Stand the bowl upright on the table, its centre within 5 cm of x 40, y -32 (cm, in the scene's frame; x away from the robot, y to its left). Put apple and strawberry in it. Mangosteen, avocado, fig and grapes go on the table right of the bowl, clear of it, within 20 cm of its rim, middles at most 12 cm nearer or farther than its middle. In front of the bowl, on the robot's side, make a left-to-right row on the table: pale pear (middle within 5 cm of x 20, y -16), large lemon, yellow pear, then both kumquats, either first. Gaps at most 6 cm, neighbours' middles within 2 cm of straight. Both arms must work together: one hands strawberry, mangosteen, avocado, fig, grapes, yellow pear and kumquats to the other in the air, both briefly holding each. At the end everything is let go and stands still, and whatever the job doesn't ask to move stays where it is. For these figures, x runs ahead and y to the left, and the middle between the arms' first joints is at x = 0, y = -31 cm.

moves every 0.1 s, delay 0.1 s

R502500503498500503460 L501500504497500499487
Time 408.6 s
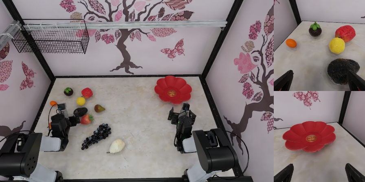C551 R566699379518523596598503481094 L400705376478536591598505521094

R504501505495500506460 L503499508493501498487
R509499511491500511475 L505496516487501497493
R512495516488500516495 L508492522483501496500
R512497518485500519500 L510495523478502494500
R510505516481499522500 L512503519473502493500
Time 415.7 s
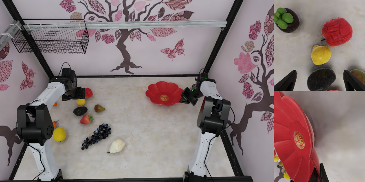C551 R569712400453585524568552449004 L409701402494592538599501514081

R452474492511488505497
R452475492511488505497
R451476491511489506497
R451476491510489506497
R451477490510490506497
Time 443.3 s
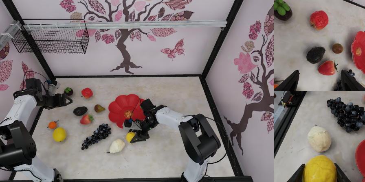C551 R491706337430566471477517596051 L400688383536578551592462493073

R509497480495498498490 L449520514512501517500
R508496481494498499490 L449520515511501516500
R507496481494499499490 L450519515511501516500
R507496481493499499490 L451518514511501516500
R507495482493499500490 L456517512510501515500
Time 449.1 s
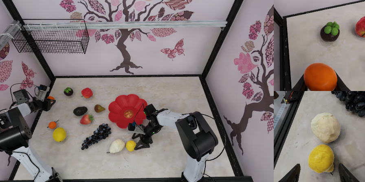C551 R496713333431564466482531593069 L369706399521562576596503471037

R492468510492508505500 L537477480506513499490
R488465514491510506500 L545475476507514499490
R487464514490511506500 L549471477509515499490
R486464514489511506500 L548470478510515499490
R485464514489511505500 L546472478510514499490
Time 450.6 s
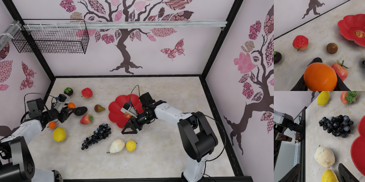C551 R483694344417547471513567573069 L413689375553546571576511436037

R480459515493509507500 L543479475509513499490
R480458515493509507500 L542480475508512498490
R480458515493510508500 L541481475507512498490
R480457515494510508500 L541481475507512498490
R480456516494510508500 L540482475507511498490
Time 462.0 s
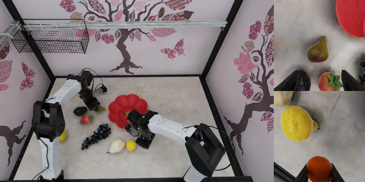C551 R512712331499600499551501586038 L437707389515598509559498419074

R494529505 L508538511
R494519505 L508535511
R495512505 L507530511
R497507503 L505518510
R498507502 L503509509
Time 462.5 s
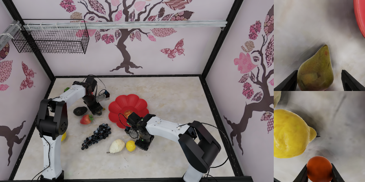C551 R511719333498600500551501586038 L439721390516598509558498419074

R499506501498500499520 L502504507
R500505500498500498520 L502503505
R500504500499500498516 L501501502500500500460
L500499500499500500460
R499492501499500501500 L500497500499500500468
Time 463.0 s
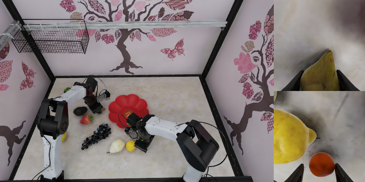C551 R511720332500600499551501586057 L440722391516598511559500419052

R499486501499499503500 L500496500499500500476
R498474502497499506500 L500485501502503498476
R497462502497499509500 L500473502505505496476
R492456505496498514518 L503457498510511493490
R490457504494498516518 L504442494514515490490
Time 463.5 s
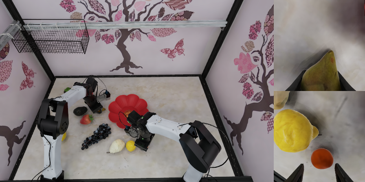C551 R510715332496600497549505587061 L440721391518598511557499418047

R486465503492497517509 L508437486518519488490
R483470503490496518500 L512442482521520487490
R480473503490496520500 L517457475521522486490
R478474505490496521500 L521466474521522486490
R477478504489495521500 L524470475522522486490
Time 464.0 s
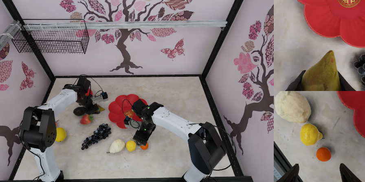C551 R506704335476597490544520587074 L443707381533592520540506408047

R476479505489495521500 L526468476524523485490
R475480505489495521500 L528466476525523485490
R475478505489495522500 L529466475525523485490
R475477506490496523500 L530466475525523484490
R475476506490496523500 L529467474525523484490
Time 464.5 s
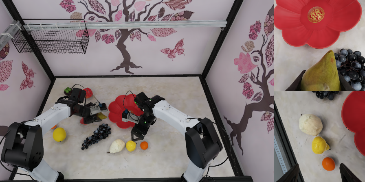C551 R498698338457587478533538586074 L449702367552581527519520404047

R475476507490496523500 L528467473525523484490
R475475508489496523500 L528467471525523484490
R475475508489496523500 L528467470525523484490
R476474507489496523500 L527467470525522484490
R477474506489496524500 L525469473523521486490
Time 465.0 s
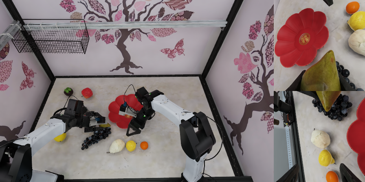C551 R490693342439572467519553583074 L458698353571564528501539408047

R478473507489496524500 L522470476521519487490
R484478505492498518500 L516474486517514490490
R485478506492498518500 L514477486515512491490
R485477505492498517500 L512479487514511491490
R487480507493499515500 L510481488512509493490
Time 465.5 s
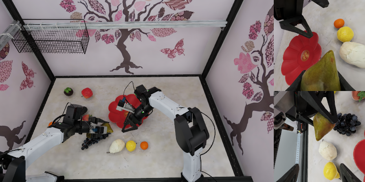C551 R483687343428556459503562578074 L464693345582552523490553416047

R490482506493499514500 L509481489511508493490
R492483505493499513500 L509481490511508493490
R492484506494500512500 L508483490510507494490
R493485506494500510500 L507484491509507494490
R495486506495500509500 L507484491509506495490
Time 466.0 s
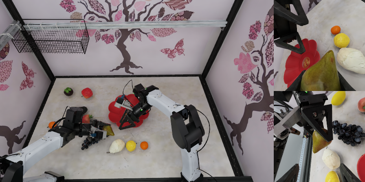C551 R479684344424545454494566575074 L466692341586546521487559421047

R495487506496500508500 L506484492509506495490
R497490505496501507500 L506485492509506495490
R499491504496501506500 L505485493508506495490
R499492504496501505500 L504486494507505496490
R500493504497501504500 L504486495507504496490
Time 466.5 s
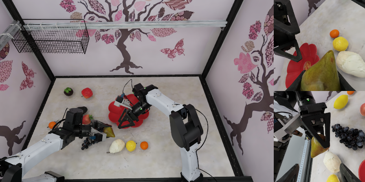C551 R478683345422541453491567574074 L468690339589543518486563423047

R500493504497501504500 L503487496506503497490
R500494504497501503500 L502488497506503497490
R500495503498501502500 L502488498505502497490
R500497501 L502489498505502497490
L501490498504502498490
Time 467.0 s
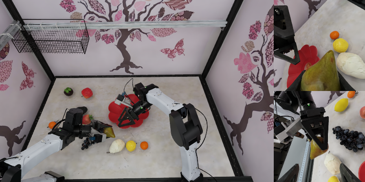C551 R478681346420537453489568572074 L468689338589541518485565425047

L501495499503501499490
L500498499
hold
hold
hold
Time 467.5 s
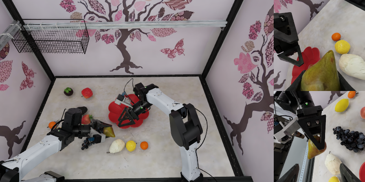C551 R478681346420537452489569572074 L468687338590539518486568428047

hold
R493503496
R486505492
R477509487
R470509481
R466506480503500502500
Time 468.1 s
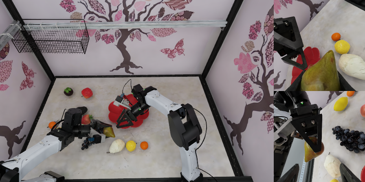C551 R475685344420537452491571570074 L468687338590539518485568428047

R466501483505501503500
R470498489506502503500
R473497493506502503500
R482496497506502502500
R490495500506502501500
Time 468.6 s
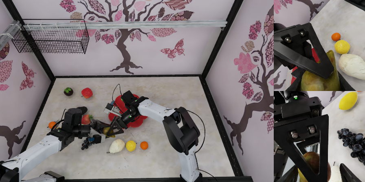C551 R464688337421535450489572568074 L468687338590539518485568428047

R495494501506502501500
R497495500505502501500
R499494500505501501460
R501493500505501501460
R501495502506501500467 L501498499
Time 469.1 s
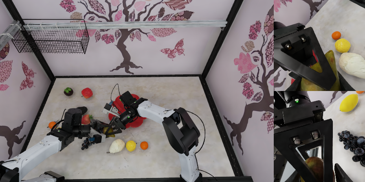C551 R462687336420535451489572569048 L468688338589540520486568428047

R500498502505501500475 L502499498
R500498502505501500476 L502499498
R500498502505501500476 L502499498
R500498502505501500490 L502499498
R500498502505501500490 L502499498
R499499502504501501490 L501500498498501499524
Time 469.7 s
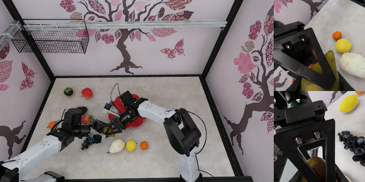C551 R463687336420536452490571570048 L468687338590539520486569429047

R499500503503500501490 L500500498497501499525
R499500503 L500501499497500500520
L499502503
R509502501501500500490 L489497503499495501500
R518506504503501499490 L479492502498491500500
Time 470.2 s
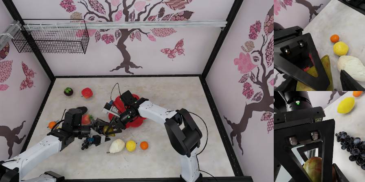C551 R463687337420538454490567573048 L469687336591538516485566427070

R529506511506503497490 L468489505496486499512
R537505519507504496490 L461488507494483499512
R535502521507504496490 L461498514490481499507
R531500518506502496490 L463506520487481499500
R528498518506501496490 L466509526487480498500
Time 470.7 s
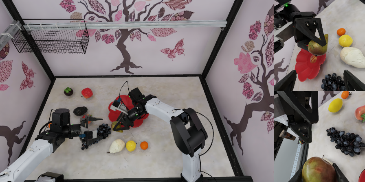C551 R473689345418544462496560580048 L456683340587538531501562422082

R528494521506501497490 L468508531488480498500
R531495526507502497490 L469505534490479498500
R533499527506503496490 L468502539492478498500
R533503527506503495490 L466501542493477499500
R533506526505503495490 L464501544493476500500
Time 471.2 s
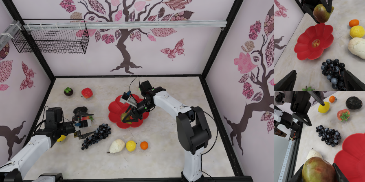C551 R484686356418551473501548588048 L445688350579542543523545414082

R532510527504502495490 L463501544493476500500
R532514527503502495490 L462502544494476501500
R532518528503502494490 L461502544493476501500
R532519526503503494490 L461503543493475501500
R532519527503503495490 L460502543493475501500
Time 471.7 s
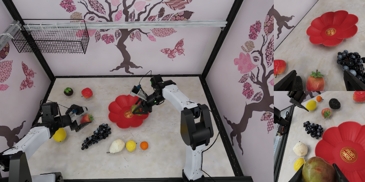C551 R497686369419557485508535593048 L434691364567548556547531417082

R531519527503503496490 L459503543493475501500
R531520528504503496490 L458503544493475502500
R530522528503503496490 L458503543493474502500
R530522528504502496490 L458503542493474502500
R529523529504503497490 L457504541492474502500
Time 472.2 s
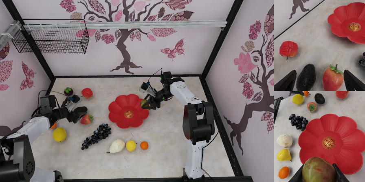C551 R510690381422563496515524596047 L422694378552556564568519429082

R530524528504503497490 L455504541492474502500
R529525529504503497490 L455505539491474501500
R528525529505503497490 L455507537490473501500
R526525528505503497490 L455508536489473501500
R524524524504502498490 L455509535489473501500
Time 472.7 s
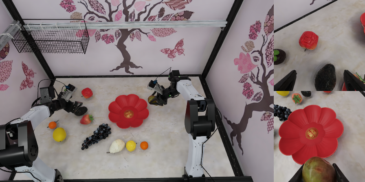C551 R522696393425566507520512597047 L410696393535564569585509448082

R521523523503502499490 L454509534489474502500
R517522519502502499490 L454510531489474502500
R515521516 L455510530489474502500
R512519513499501500490 L458510525489476502500
R511518512499501500490 L461509522490478502500
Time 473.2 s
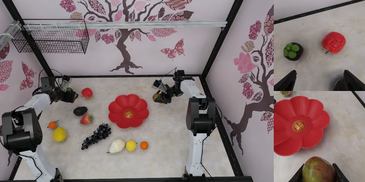C551 R529701401427567514523504597047 L399698407519572566596502471082

R508516506 L469508512493484502500
R507516505497502500490 L472507509494486502500
R507515505497502501490 L474507508494487503500
R506515504497502501490 L476504510496489503500
R507516504496502501490 L477504509496490504500
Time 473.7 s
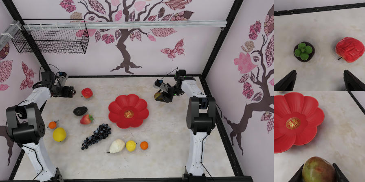C551 R532702404428568518524500597047 L392700413510578562599498487082

R506517503495501501490 L478505507496490504500
R505518502495501501490 L478504507497491504500
R504517501495501501490 L478504506497491504500
R503514499495501501490 L479504506497492504500
R502514499494501501490 L479503506498493504500
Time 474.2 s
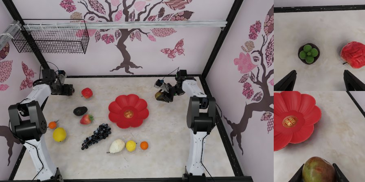C551 R533703405429568519524498597047 L389701416506580559600497493082

R502514498494501501490 L480503506498493504500
R502513498494501501490 L480504505498493504500
R502512498495501502490 L481503505499494504500
R501506498496501501490 L483503503499495504500
L484502502499495505500
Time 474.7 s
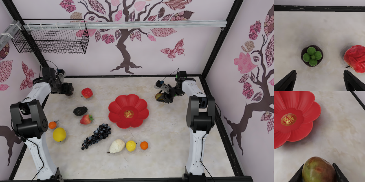C551 R534707405429568518525501597047 L388702418505582557600496497082

R498498499 L484501502500496505500
R498498499 L485501502500496505500
R498499499 L485501503501496505500
R498500499 L487501503501497504500
L491500503501498503500
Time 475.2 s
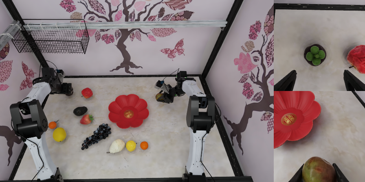C551 R534707405429568517525502597047 L386702418502583556600498500082

L495498503
L498497503
L500497502
L501498502
hold
